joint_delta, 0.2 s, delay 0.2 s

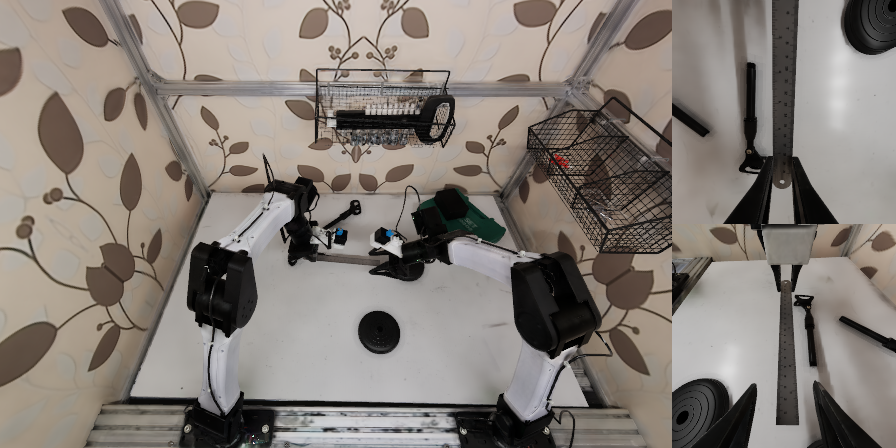R joints 19 112 73 -19 -49 -50, 376 -38 106, 7 84 -54, 100 -9 -1, 57. L joints -19 121 110 -76 14 76, 393 133 116, -2 -23 -97, -100 9 0, 19. Camera -55 62 802, 63 1 -77, 1 -100 0

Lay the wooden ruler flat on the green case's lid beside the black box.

R502495498496497505499 L500500500500500500489
